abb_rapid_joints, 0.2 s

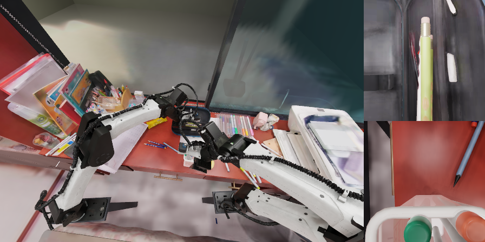R joints 36 68 40 -42 -19 -38, 168 -137 94, 8 46 -88, 98 -20 -2, 73. L joints -46 140 121 -42 14 53, 379 -122 71, 15 -51 -85, -96 14 -26, 7. Camera 17 -62 637, 55 -6 -83, -5 -100 4
T_ROB_R: MoveAbsJ [36.4,68.1,40.5,-41.6,-19.3,-38.5], vmax, fine, tool0;
T_ROB_R: g_MoveTo 73.2;
T_ROB_L: MoveAbsJ [-45.9,139.5,121.4,-42.4,14.4,52.8], vmax, fine, tool0;
T_ROB_L: g_MoveTo 6.6;

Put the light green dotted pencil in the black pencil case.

T_ROB_R: MoveAbsJ [36.1,66.8,42.9,-43.9,-19.6,-39.0], vmax, fine, tool0;
T_ROB_R: g_MoveTo 73.8;
T_ROB_L: MoveAbsJ [-45.9,140.9,117.6,-37.6,14.5,52.7], vmax, fine, tool0;
T_ROB_L: g_MoveTo 0.0;
